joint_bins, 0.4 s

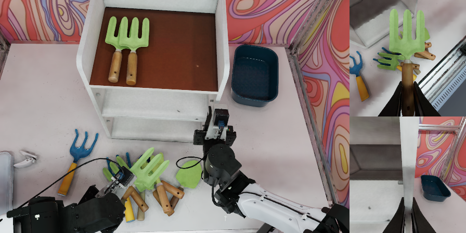R joints 41 74 23 47 44 2, 336 -170 212, 100 -6 -5, -6 -100 -1, 12. L joints -75 59 47 -48 -19 -27, 116 74 151, 42 -38 -82, -68 -73 -1, 22. Camera -18 -29 867, 46 -5 -89, -2 -100 5

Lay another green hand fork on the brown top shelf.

128 128 128 128 128 128 20 127 129 129 127 127 126 48
